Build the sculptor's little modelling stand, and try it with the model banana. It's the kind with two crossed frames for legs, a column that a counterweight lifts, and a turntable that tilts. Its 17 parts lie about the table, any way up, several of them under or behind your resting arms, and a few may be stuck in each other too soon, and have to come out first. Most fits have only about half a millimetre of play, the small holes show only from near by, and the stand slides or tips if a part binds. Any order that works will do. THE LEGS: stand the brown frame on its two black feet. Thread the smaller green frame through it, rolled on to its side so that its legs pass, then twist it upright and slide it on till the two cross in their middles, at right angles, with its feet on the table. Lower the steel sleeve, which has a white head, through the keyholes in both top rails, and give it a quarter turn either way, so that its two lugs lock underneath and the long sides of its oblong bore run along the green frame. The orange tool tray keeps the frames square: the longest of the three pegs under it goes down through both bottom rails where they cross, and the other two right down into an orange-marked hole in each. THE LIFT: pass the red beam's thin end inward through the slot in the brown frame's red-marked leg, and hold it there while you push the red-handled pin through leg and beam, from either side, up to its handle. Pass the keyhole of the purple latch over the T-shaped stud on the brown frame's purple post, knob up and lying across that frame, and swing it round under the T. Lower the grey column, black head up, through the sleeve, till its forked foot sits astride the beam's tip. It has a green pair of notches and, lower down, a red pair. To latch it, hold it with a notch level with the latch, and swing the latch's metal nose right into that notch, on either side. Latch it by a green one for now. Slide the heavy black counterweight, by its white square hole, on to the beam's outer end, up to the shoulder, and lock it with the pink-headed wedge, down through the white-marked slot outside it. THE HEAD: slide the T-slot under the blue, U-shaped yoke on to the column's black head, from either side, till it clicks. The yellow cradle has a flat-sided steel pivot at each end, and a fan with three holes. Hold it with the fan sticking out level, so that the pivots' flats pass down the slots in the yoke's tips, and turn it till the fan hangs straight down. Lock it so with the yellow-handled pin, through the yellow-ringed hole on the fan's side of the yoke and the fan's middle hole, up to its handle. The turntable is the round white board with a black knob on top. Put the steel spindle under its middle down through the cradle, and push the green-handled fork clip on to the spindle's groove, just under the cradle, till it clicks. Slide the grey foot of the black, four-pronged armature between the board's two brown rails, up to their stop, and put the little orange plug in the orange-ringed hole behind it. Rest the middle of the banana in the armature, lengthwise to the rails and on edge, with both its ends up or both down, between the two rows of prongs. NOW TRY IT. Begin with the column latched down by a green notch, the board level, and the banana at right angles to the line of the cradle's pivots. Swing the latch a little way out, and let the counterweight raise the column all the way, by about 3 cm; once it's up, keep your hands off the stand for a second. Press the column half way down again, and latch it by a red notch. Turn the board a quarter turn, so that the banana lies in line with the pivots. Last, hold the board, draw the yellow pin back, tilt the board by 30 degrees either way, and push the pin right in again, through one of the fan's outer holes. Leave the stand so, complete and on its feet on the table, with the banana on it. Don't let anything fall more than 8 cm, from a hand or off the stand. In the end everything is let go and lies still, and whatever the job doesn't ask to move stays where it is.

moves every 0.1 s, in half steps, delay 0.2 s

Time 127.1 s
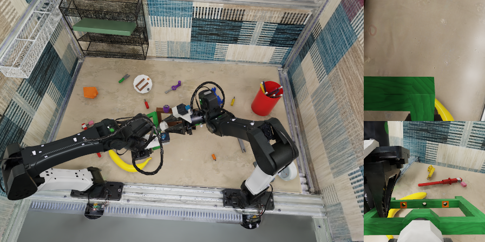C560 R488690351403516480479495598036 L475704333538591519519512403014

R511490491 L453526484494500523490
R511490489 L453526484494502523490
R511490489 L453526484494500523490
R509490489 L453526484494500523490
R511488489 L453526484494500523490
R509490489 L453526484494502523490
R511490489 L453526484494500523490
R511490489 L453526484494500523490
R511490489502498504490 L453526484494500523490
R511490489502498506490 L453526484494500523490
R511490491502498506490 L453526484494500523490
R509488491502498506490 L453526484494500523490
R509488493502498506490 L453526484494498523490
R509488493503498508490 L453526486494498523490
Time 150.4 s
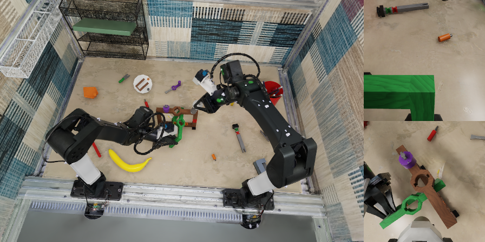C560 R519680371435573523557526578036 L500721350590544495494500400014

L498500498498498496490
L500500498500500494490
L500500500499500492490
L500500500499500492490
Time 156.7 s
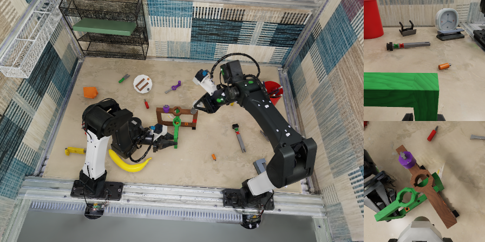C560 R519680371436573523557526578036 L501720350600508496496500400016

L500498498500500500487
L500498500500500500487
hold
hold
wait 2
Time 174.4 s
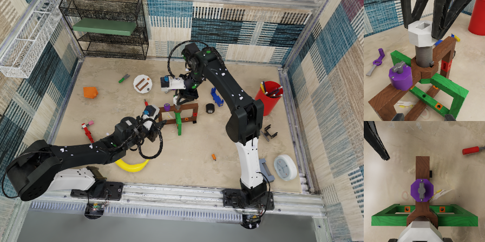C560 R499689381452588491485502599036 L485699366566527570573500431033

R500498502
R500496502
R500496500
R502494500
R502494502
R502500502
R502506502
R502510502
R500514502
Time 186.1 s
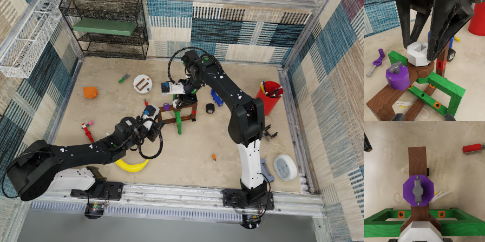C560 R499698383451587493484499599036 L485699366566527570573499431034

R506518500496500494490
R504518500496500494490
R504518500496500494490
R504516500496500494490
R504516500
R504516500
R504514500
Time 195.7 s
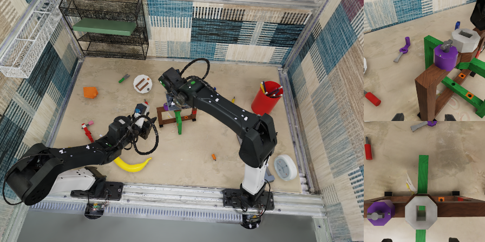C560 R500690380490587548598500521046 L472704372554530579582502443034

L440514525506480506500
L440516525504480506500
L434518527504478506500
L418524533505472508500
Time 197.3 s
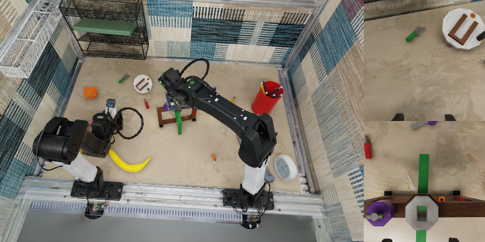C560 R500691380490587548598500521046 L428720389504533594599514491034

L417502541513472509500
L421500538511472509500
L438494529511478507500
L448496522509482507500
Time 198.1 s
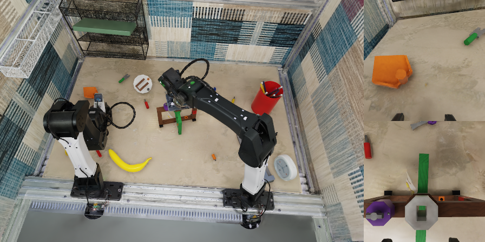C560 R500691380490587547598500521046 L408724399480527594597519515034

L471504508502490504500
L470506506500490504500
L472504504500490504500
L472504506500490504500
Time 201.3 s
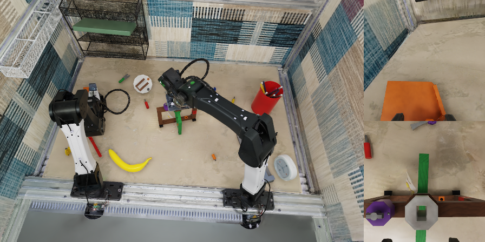C560 R500691380490587547598500521046 L395728417468522592594523527034

L504510500
L504506500
L504502500
hold
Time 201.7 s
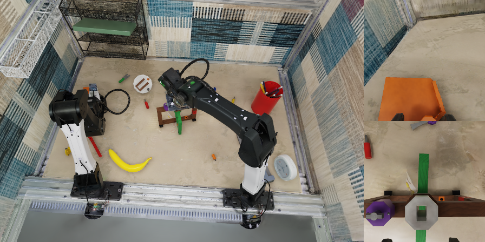C560 R500691380490587547598500521046 L395730417468524592594523527034

L502498502
L502496502
L502496502
L500496502
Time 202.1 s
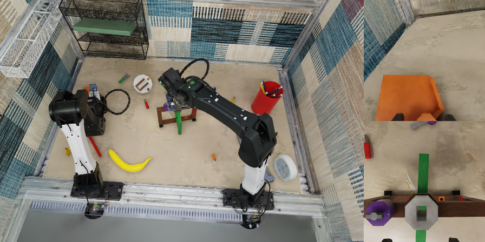C560 R500691380490587547598500521046 L395730417469525591594523526034

L500496502
L502496502
L500496500
L500496500
L500496500502500500466
L500496500502500500466
L500496500502500500486
L500496500502500500485
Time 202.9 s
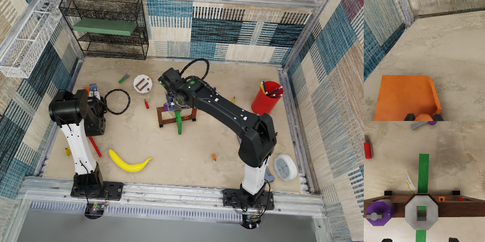C560 R500691380490587548598500521046 L395730417469525592594523526015

L500496500502500500486
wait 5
R529496492500506500500 L500482500
R557492483500512500500 L500466500
R582486473502518500500 L500452500
R569478480504516502500 L500460498
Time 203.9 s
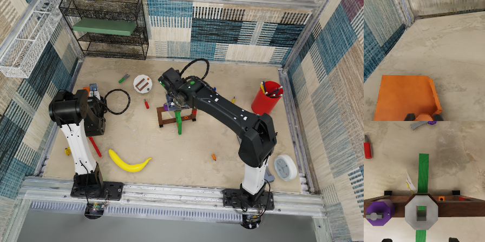C560 R501691379491588547598499520046 L395729417469525592594523526015

R570470478506516504500 L514470499494502494490
R576476476506518502500 L528484500485504491490
R592484471504520498500 L540482501483506487490
R598478470504522498500 L550474504483506485490
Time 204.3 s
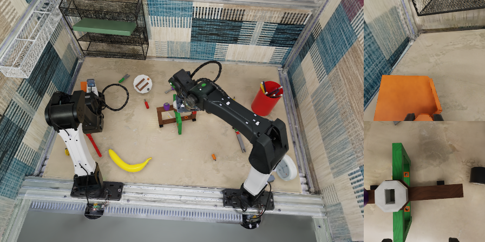C560 R511689376493588548599500514046 L395721418469522592594522526015

R598478468504522498500 L554474504483506483490
R598482466504522498500 L552476504483504483490
R599484464502522498500 L554478500482504481490
R599486464502522498500 L558478497480502481490
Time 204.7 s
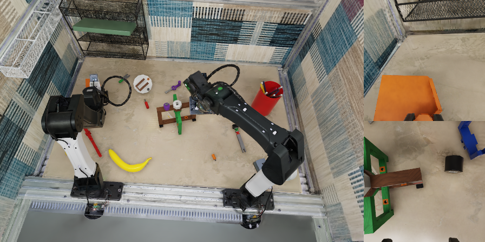C560 R524686373497587549600501504046 L403715419475528593596518520015

R597488464502520496500 L558476495480502481490
R595490462502520496500 L560470493482500481490
R595490460500518496500 L561466489482498479490
R593490460500518496500 L561468485482498481490
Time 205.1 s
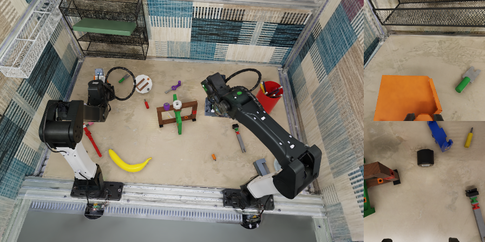C560 R538683368502586550600502493046 L414710420483535592598510514015

R591492461500516496500 L563464481482496481490
R587494459498514496500 L562464477480496481490
R585496459498512496500 L564462473480496481490
R555502465496506496500 L540474477485494487490
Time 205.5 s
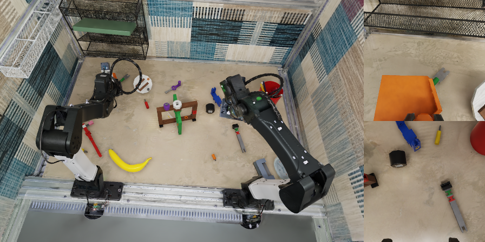C560 R553680365509585551598502481046 L426703419490541591599501511015

R549504466496504498500 L538474473485492489490
R552504468496506498500 L542474469485492489490
R565502465496510498500 L553458466485492487490
R550500470498506498500 L544458472489494489490
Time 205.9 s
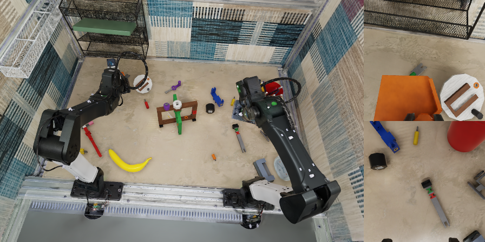C560 R564678361513585551597501474046 L436698416494547588599494510015

R542502471498502500500 L540456469491492489490
R542504471496502500500 L539462461489492491490
R552504470496506500500 L546458454487492491490
R536504473 L539460463489492493490
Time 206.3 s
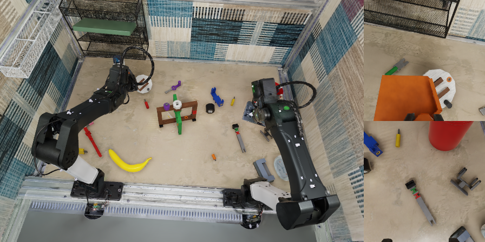C560 R573676358517585550594501467046 L446692413499551586599487509015

R530504476498500500500 L533456461491490493490
R532502475498500500500 L533458455489490493490
R542500475498504500500 L538454449489490491490
R528502478 L531458457491492493490
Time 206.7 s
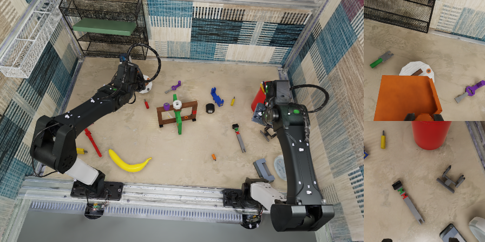C560 R581675355520585549592500462046 L456686408502554584598482509015

R524500480500498500500 L526458454492490495490
R526496480502498502500 L526460450492488495490
R538494479502502502500 L534454443492488495490
R525494484 L524462452494490496490
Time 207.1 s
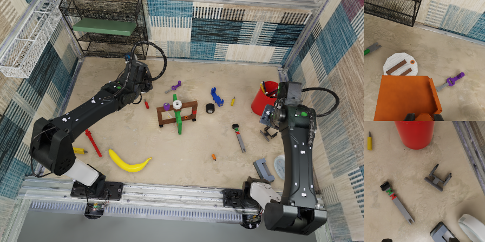C560 R588675353522585547591500458046 L465680402506556582597476510015

R523494486502498500500 L518462450494488496490
R525490486504498500500 L518464444492486497490
R535486483504502500500 L525456438492486497490
R525486488 L518464450494490498490
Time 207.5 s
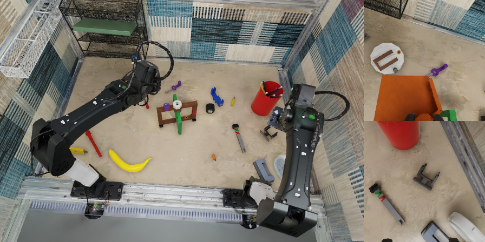C560 R595675350524586545588500453046 L473674395508558581595471511015

R506490496504496500500 L514474451494488500490
R494496500502492502500 L514482449492486503490
R492498501502494502500 L523474442492486503490
R492498501 L520482452494488504490
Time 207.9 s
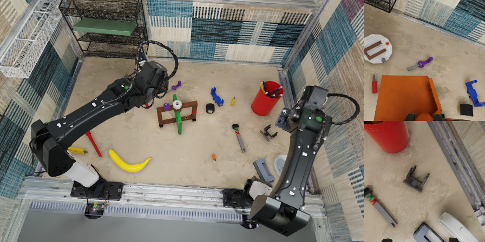C560 R599673348526585545587499451046 L481667388512558580593465512015

R494498500 L516490455494486506490
R494498500 L516496451495486508490
R496498500 L526488444496486506490
R498496500 L516492455498488506490
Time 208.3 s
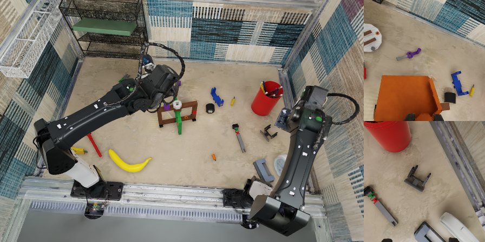C560 R599673348525585545588500452046 L489661379514559580591461513015

L517496457499486508490
L521502456501486510490
L534502451503488512490
L523506458503490512490
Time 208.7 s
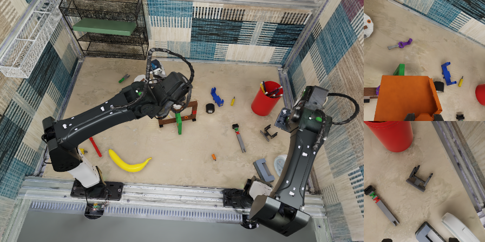C560 R599673348524585546588500453046 L496658372516559579590458514015

L522516468503488514490
L524526472505486516490
L540532469507488517490
L526530472508490519490
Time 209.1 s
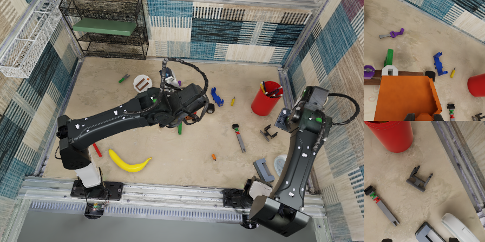C560 R598673348524585546588500453046 L507658364516559579589456515015

L521540482508490521490
L515546493508490523490
L526556498510490525490
L516548499510492523490
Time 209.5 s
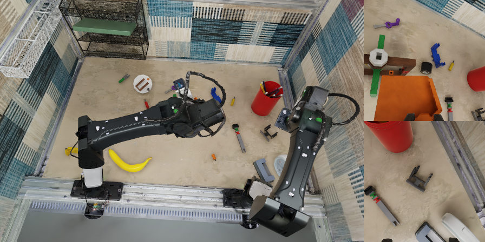C560 R599673348524585546588500453046 L516664358514559579590459515015

L512556503508494527490
L505560512508494527490
L509572517508492529490
L505560516508494527490
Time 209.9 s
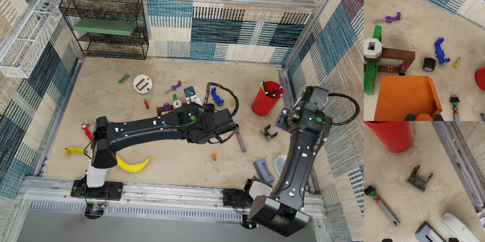C560 R599673348524585546588500453046 L522672358509560580592464517015

L500564520506494528490
L492562529506494528490
L489564533506494528490
L483580537505494534490
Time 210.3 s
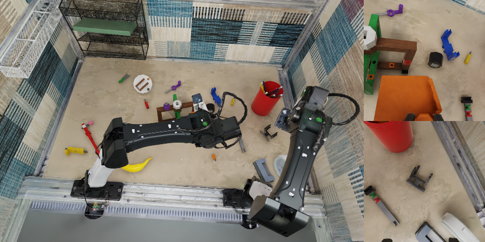C560 R599673348524585546588500453046 L526684359503561579594472518015

L479588538503496538490
L473588534501496538490
L470584532501498538490
L470558522503498532490
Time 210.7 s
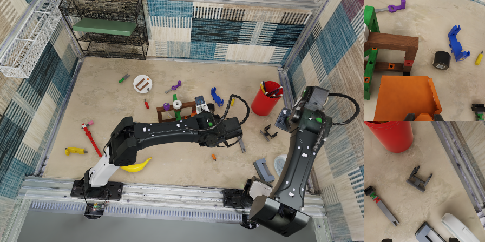C560 R599673348524585547588500453046 L527695364498562579595478520015

L470552520500500530490
L469548519500500530490
L467554519498498530490
L467548515498498530490
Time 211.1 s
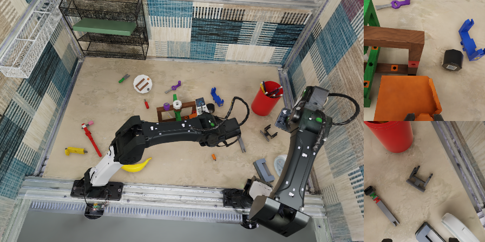C560 R599673348524585547588500453046 L526703367493562578596483521015

L467546511498500530490
L467540509498500528490
L466538507498500528490
L467540509498500528490
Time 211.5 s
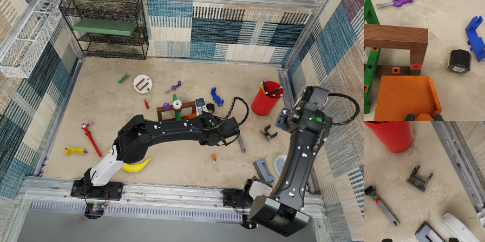C560 R599673348524585547588500453046 L525707370491563577597487522015

L466542507498500528490
L464542507498500528490
L466542507498500528490
L466536505498500526490
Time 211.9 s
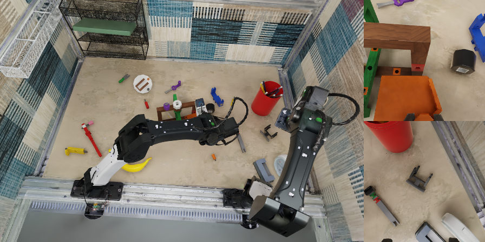C560 R599673348524585547588500453046 L525709371489563577597489522015

L468530503498500524490
L470524500498500524490
L470522500498500524490
L470522500498500524490
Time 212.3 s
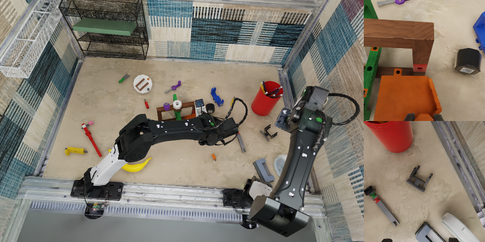C560 R599673348524585547588500453046 L524712371488563577597490523015

L470522500498500524490
L474518500500500522490
L478508500499500516490
L484498501503500510490
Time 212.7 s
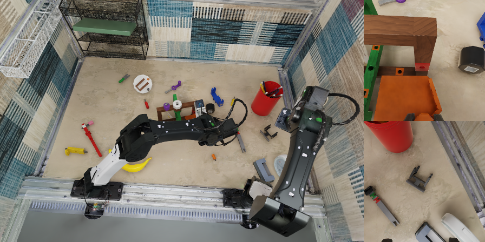C560 R599673348524585546588500453046 L523714372486563576597494523015

L490492503502500506490
L494492502
L498494500
L500496500
